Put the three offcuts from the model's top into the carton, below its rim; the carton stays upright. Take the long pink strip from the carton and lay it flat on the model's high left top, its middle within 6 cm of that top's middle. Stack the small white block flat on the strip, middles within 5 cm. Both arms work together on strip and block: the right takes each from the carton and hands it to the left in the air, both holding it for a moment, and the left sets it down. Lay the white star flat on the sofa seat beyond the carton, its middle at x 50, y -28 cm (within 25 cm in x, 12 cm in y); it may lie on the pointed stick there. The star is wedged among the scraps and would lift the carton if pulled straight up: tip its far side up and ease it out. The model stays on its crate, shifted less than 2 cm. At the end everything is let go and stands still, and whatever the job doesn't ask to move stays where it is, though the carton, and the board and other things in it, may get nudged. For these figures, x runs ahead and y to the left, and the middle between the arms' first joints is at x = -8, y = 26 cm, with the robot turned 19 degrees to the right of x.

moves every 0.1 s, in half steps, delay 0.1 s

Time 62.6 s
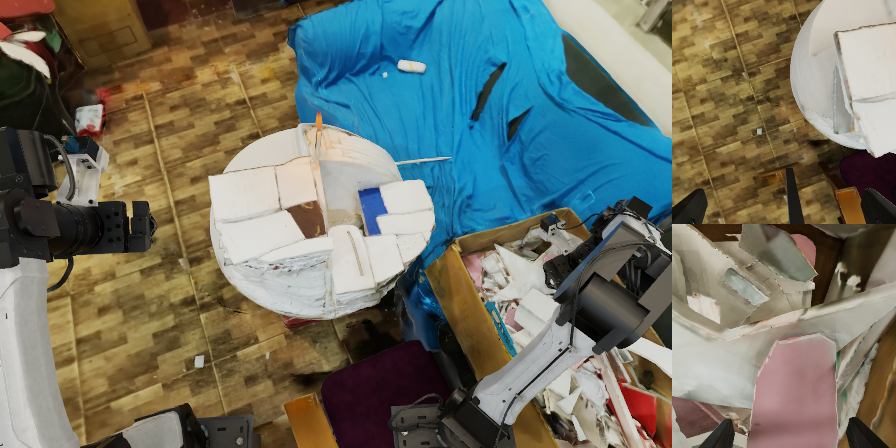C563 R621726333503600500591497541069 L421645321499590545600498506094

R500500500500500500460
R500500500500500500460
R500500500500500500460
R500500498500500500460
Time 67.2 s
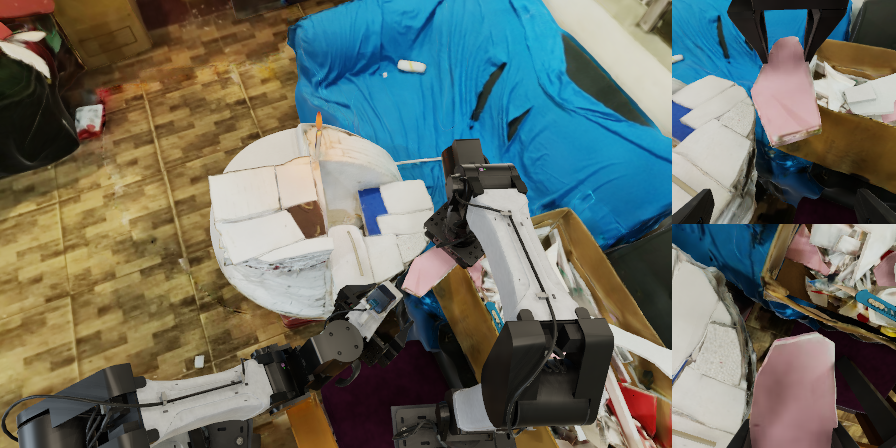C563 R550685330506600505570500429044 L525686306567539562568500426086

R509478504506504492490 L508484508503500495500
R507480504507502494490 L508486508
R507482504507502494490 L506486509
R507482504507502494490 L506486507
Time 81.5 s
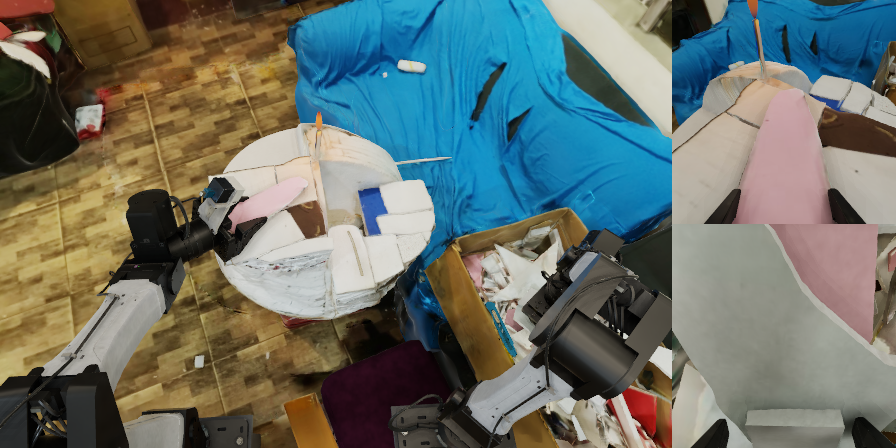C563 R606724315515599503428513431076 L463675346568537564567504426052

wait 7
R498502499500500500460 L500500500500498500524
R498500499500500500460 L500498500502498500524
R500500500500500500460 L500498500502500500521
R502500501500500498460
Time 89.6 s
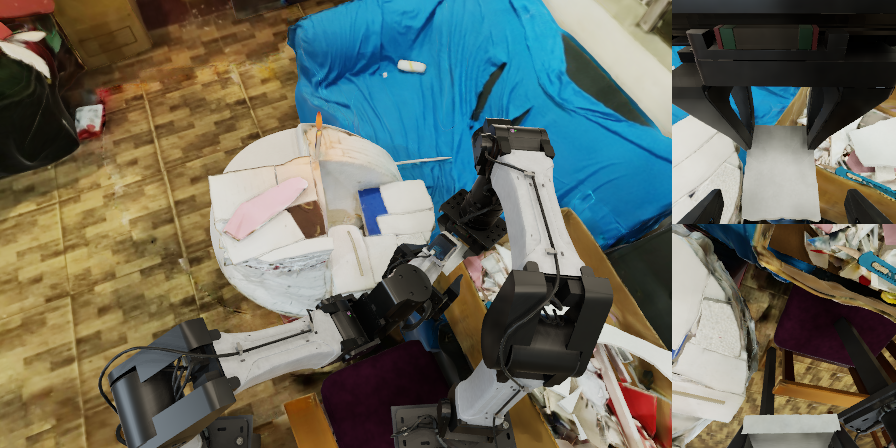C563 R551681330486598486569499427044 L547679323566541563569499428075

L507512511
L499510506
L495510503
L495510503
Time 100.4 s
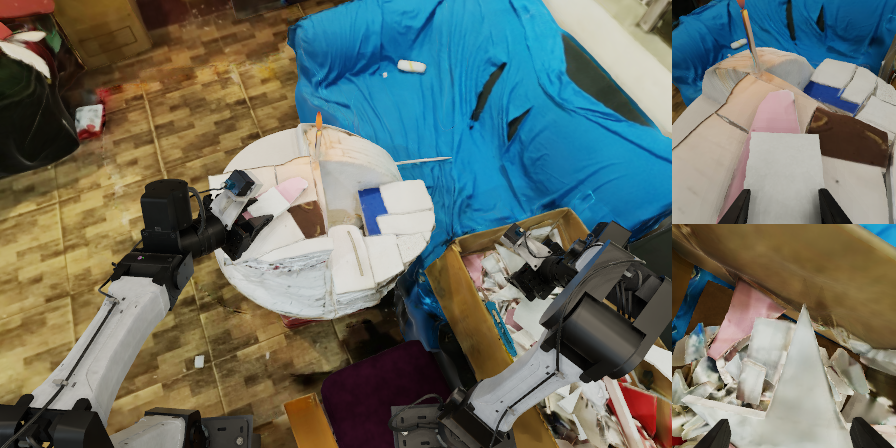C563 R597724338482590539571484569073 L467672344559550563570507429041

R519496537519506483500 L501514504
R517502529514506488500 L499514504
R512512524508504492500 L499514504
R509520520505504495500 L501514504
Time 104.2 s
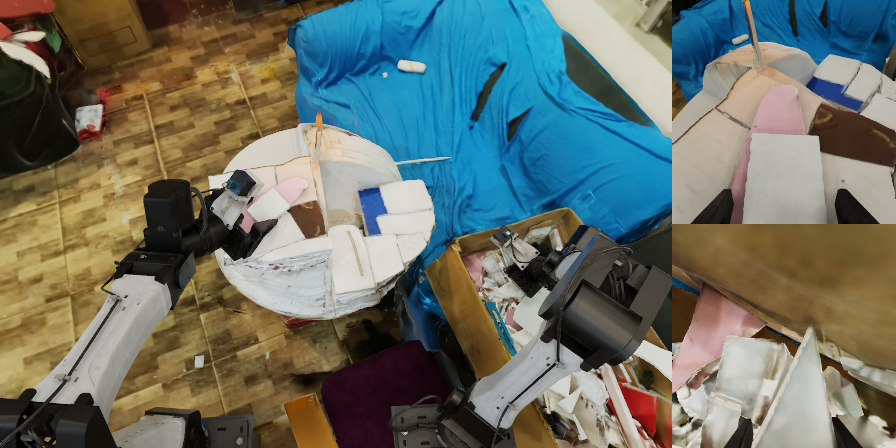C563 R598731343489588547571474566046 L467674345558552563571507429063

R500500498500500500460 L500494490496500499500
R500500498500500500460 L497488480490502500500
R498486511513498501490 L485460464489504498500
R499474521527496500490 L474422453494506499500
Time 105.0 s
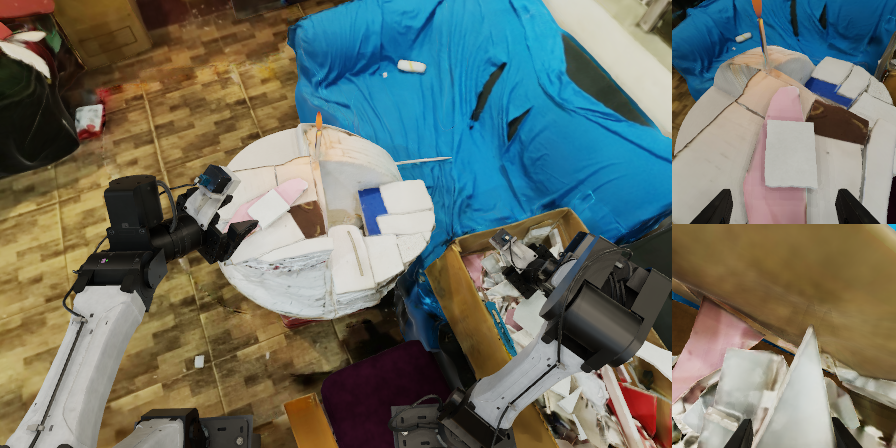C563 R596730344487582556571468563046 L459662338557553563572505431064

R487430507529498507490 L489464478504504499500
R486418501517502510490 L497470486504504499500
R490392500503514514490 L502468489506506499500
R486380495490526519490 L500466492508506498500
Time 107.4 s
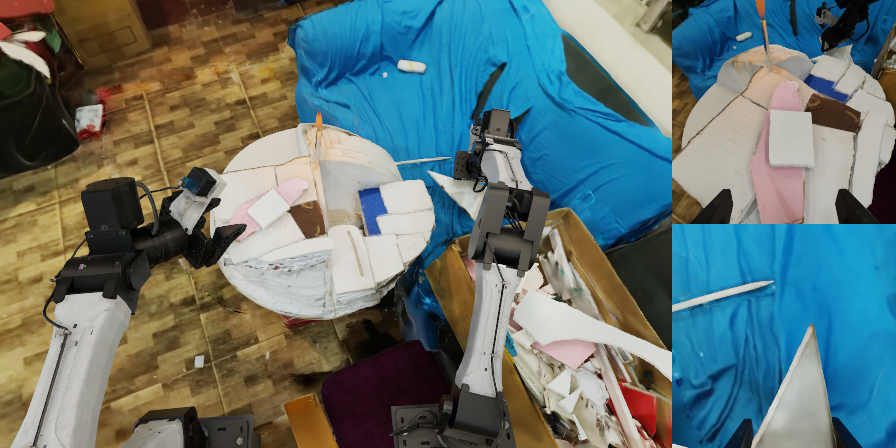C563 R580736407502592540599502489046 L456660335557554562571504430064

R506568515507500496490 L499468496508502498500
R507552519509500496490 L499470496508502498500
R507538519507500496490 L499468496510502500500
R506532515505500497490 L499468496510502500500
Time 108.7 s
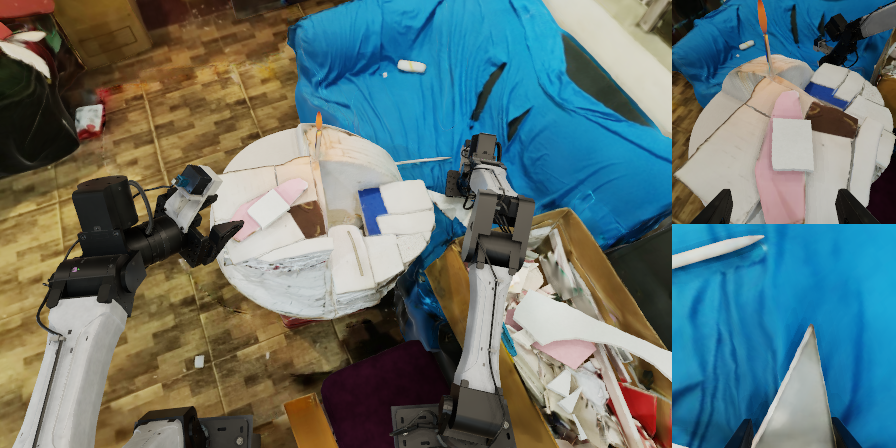C563 R580756406502592538599502489046 L456656335558551564571506430064

R505500511
R504500509
R504500509 L500504500
R504500509 L500504500
R504500507
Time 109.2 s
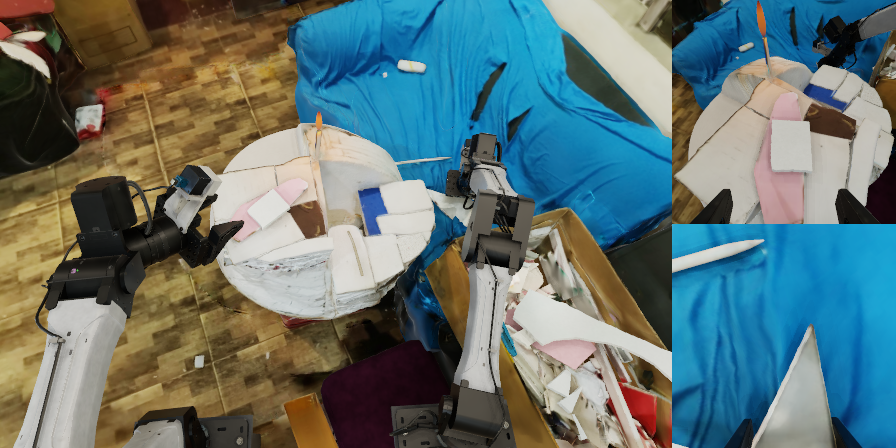C563 R580756407503592539599502489046 L456656335558551563571506430064

R503502505
R503502505
R503502505 L500504500
R503502505
R503502505
R503502505
R503502505
R503502505
R503500503
R503500503
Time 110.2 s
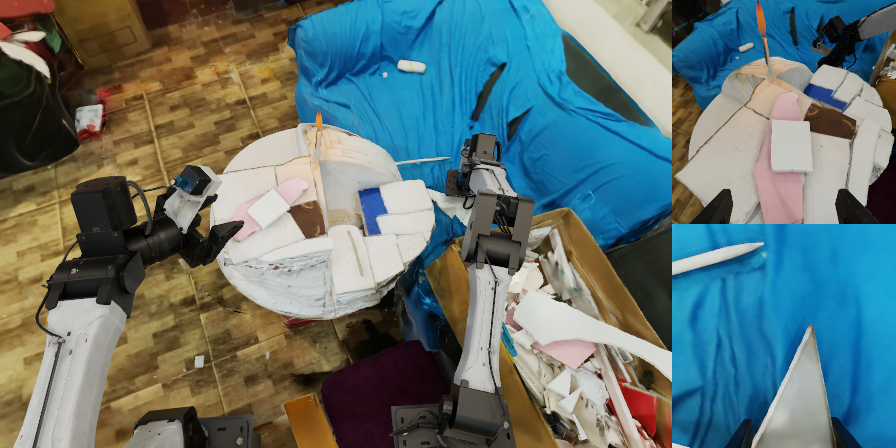C563 R580756407503592539599501489046 L456656335558551563571507430064

R503500503502500500530
R502500501502500500530
R502500500500500500527
hold
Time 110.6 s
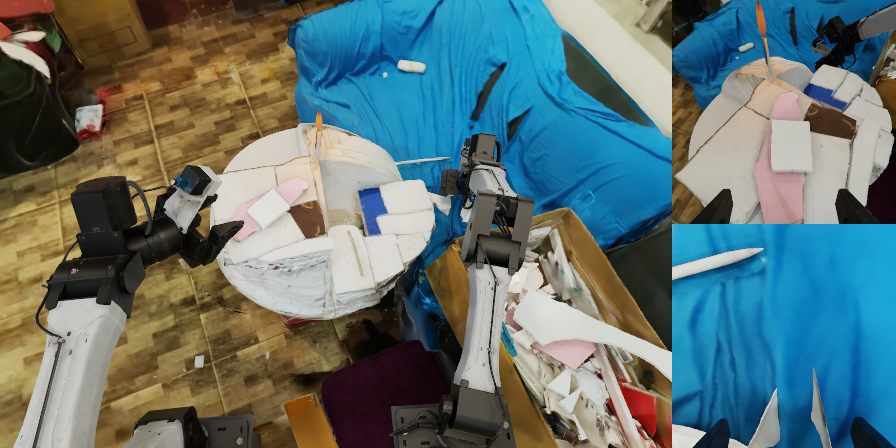C563 R580756408503591540599501489074 L456656335558551563571507430064

R501490494
R500482492496500501500
R500448490
R500416490
R497374470498500500500
R498328459
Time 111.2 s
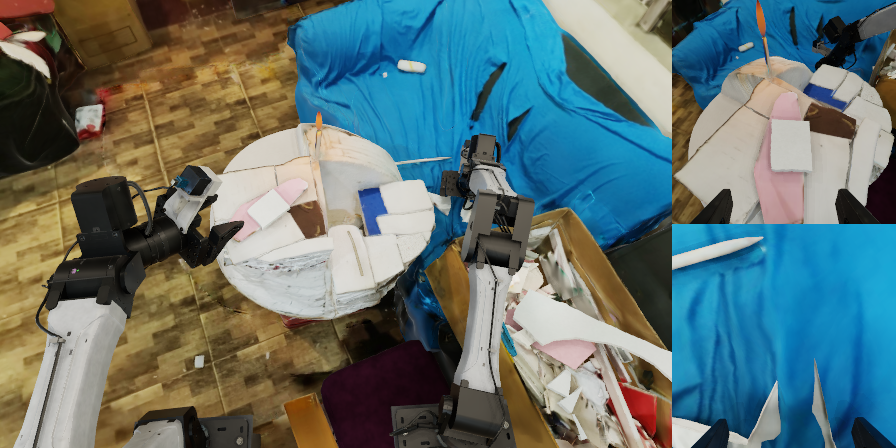C563 R580757406503592539599501489075 L456656335558551563571507430064

R498308451506500499500
R499308453510500498500
R500346451508500498500
R499386447
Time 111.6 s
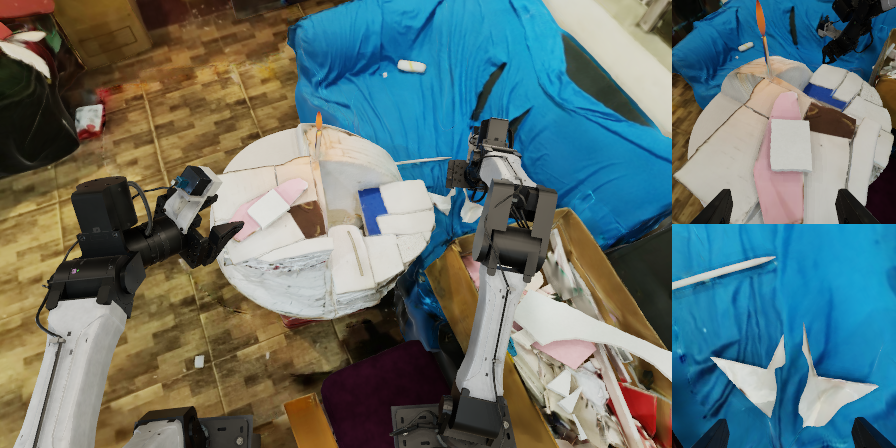C563 R578732399503592540599501489075 L456656335558551563571506430064

R500424457
R502444467500500500500
R499472469
R496490468498500500500
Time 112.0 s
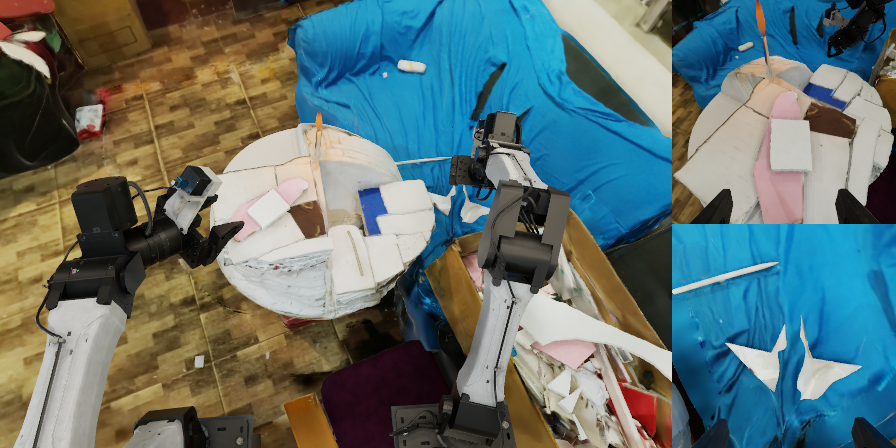C563 R577724394503592540599501489075 L456656335558551563571506430064

R499484480
R502470493
R504462501508500498500
R506462499506500499500
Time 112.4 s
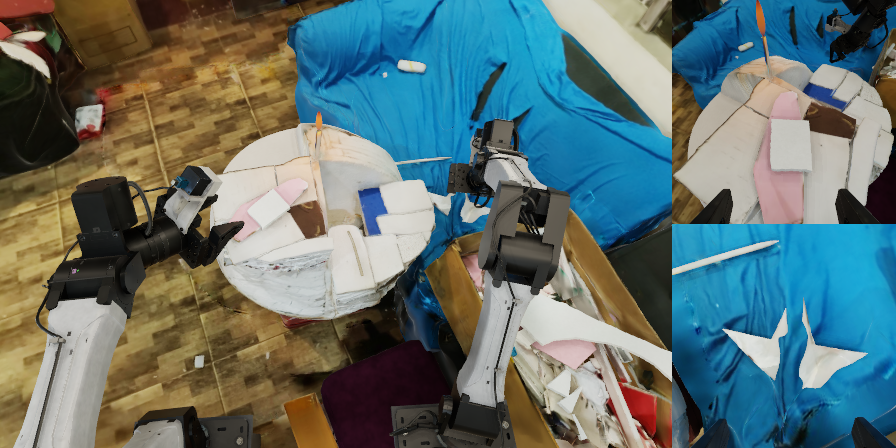C563 R577727391503593538599501489075 L456656335558551563571506430064

R505462497
R505462497
R503462497
R505462497
R505462497
R505462497
R505462497
R505462497
R503464495
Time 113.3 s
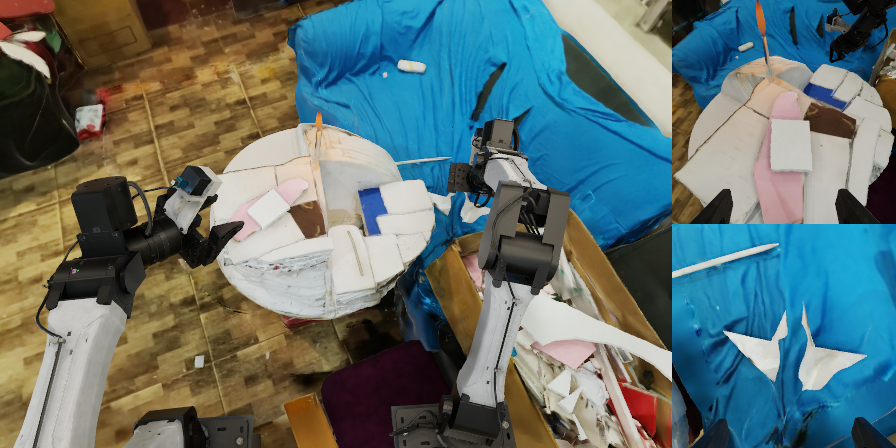C563 R577727392503592538599501489075 L456656335558551563571506430064

R503468495
R501470496
R503470495
R503470495
R503470495
R501470496
R503470495
R503470495
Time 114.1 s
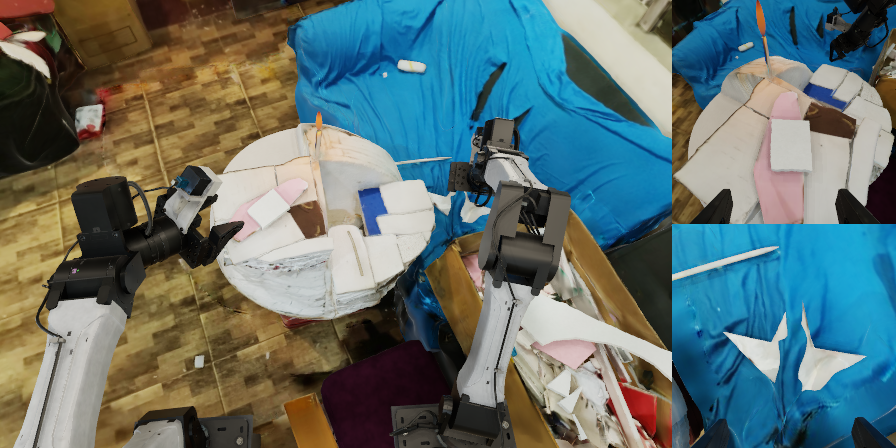C563 R577726392503592539599501489075 L456656335558551563571506430064

R503474495
R502482493
R500486492
R500488492
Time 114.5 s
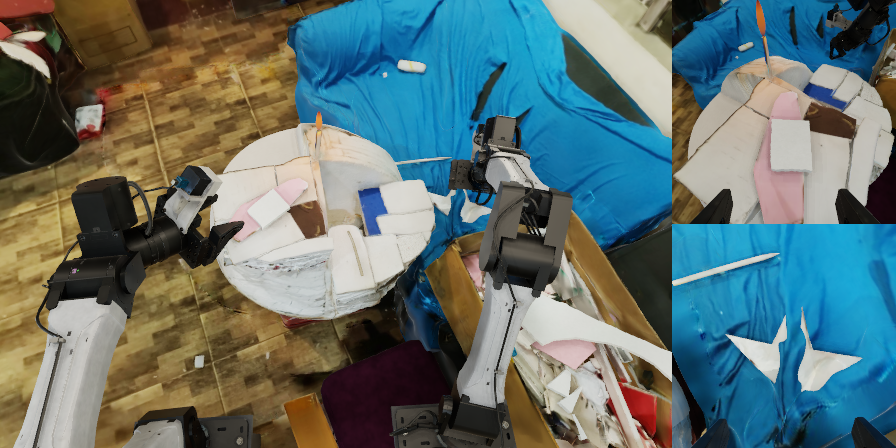C563 R577724392503592540599501489075 L456656335558551563571506430064

R502490493
R501496496
R501498496
R501498496
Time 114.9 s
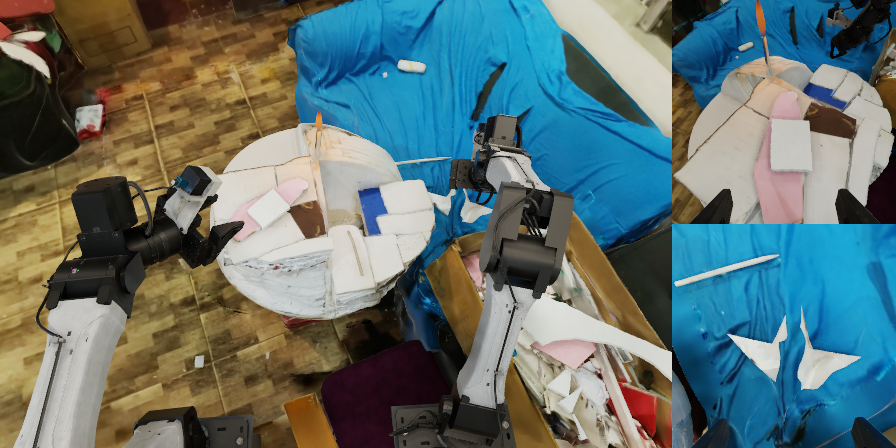C563 R577723392503591541599501489075 L456656335558551563571506430064

R503498495
R503498495
R501498496
R501498496
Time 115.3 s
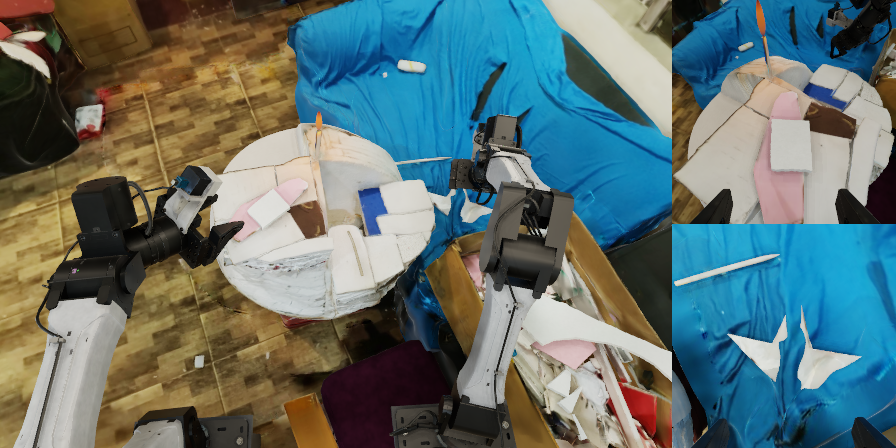C563 R577723392503591540599501489075 L456656335558551563571506430064

R501498496
R503498495
R501498496
R501498496
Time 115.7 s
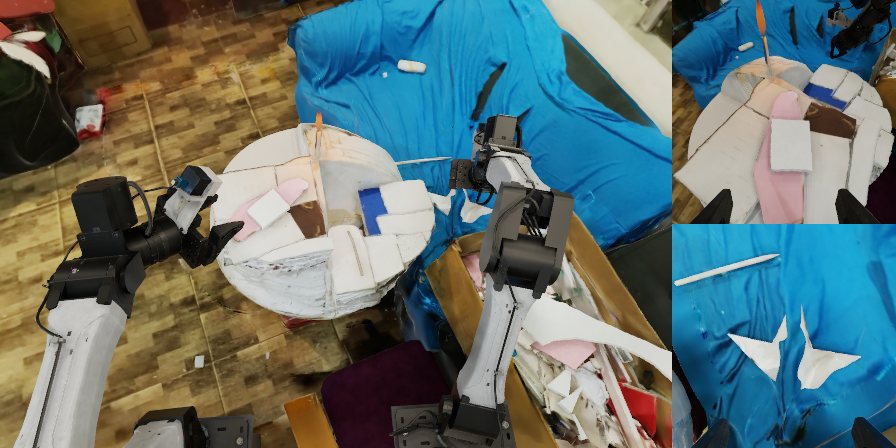C563 R577723392503591540599501489075 L456656335558551563571506430064

R501498496
R501498496
R501496498
R501496498
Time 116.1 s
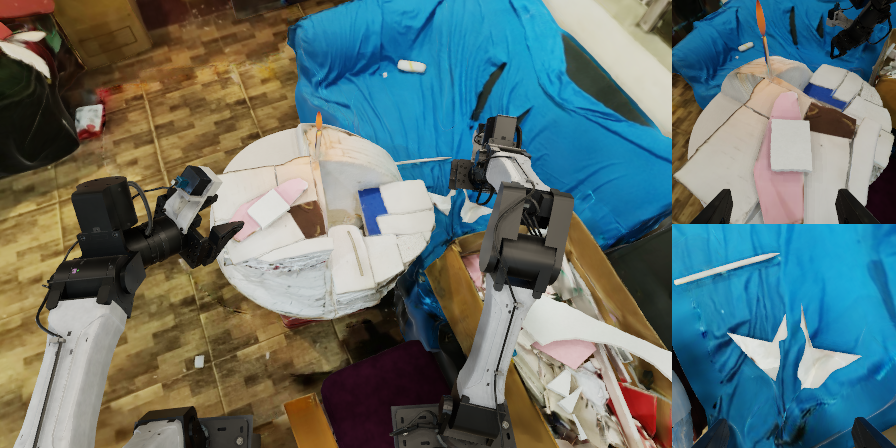C563 R577723392503592540599501489075 L456656335558551563571506430064

R501496498
R501496498
R501496498
R501496498
R501496498
done
